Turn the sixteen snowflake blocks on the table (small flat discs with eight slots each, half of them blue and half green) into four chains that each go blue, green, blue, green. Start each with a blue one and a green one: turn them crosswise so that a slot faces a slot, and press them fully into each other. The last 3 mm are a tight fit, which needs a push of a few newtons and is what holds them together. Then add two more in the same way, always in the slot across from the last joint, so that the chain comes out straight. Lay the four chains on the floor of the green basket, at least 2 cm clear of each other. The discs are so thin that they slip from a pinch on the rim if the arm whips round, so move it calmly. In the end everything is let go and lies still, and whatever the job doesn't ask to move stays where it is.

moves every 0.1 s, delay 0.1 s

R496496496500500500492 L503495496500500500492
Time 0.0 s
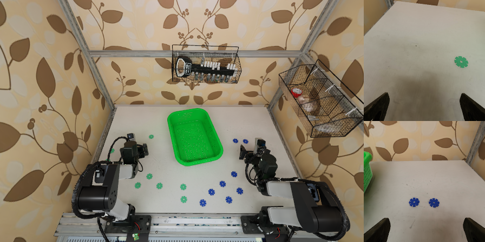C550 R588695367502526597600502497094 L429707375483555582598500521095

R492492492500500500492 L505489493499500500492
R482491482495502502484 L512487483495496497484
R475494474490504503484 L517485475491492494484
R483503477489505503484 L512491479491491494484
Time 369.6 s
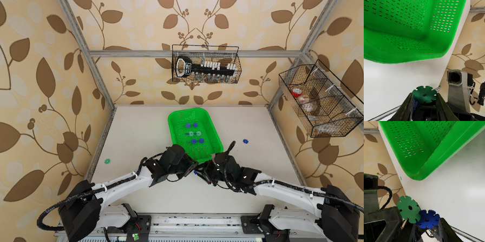C550 R512686328429561535549579463031 L513685335570563533554423534031

R500490514503502501490
R500491513503503501490
R499491513503503502490
R499491513503503502490 L500501498
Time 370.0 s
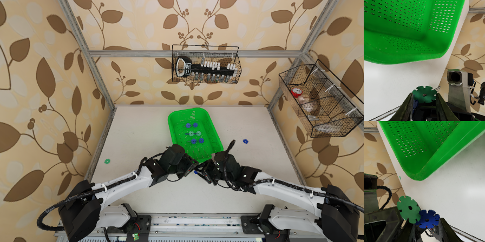C550 R512686329429562534550578463031 L514684335570563533553423534031

R499491513503503502490
R499491513503503502490
R499492512503503502490 L500501498
R499492510503503502490 L500501498
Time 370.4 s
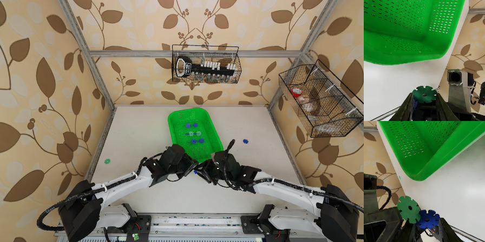C550 R512686329429562534551578463031 L513684336570563534553423534031

R499492509503503502490 L501501497
R499492508503503502490 L501501496
R499493507503503502490 L501501496
R499493507503503502490 L501502496
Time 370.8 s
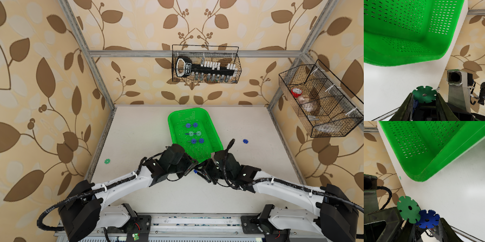C550 R512686330429562535550578463031 L513684336570563535553422534031

R499493506503502502490 L501502496
R499493506503502502490 L501502496
R499494505502502502490 L501503495
R499494505502502502490 L501503495
R499494505502502502490 L501503495
R499494505502502502490 L501503496
R499495504502501502490 L500503496
R499495504 L500503496
R499495503 L500503496
R499496503 L500504496
R499496503 L499504497
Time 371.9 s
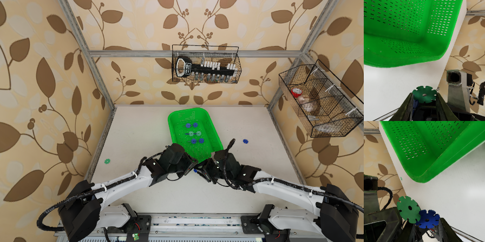C550 R512685330429561535549579463031 L513684337570562535553422533031

R499496502 L499504496
R499496502 L499504496
R499497502 L499505496
R499497502 L499505496
R499497501 L500504496
R499497501 L500504496
R499497501 L500504496
R499497501 L500504497
R499497501 L500504497
R499497501 L500504497
R499498501 L500504497
R499498501 L500504497
R499498501 L500504497
R499498501 L500504497
R498501498 L500503497
R497505495500500501490 L500504497
R497505495 L500503497
R497506493 L500503497
R498507492499500500490 L500503497
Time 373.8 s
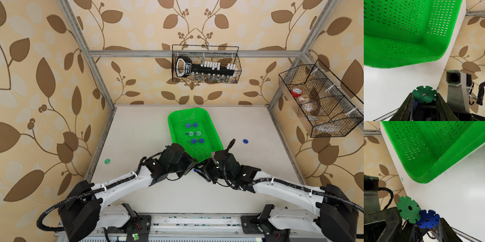C550 R512685330429560536549579463031 L513683337570562535553422533031

R498505495497498498490 L500502497
R500502499496497495490 L501502498
R499502498500496497490 L501501499
R498502498505496499490
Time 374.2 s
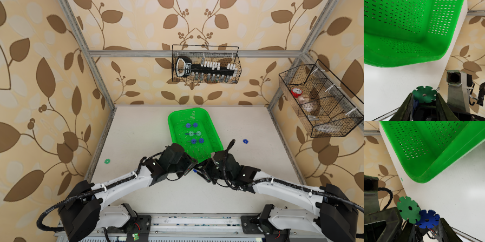C550 R512686330430561536549578462031 L513684336570563535553422534031

R498502498505499503490 L501501499
R498502498504503507490 L501501499
R498502497498503505490
R499501496493503502490
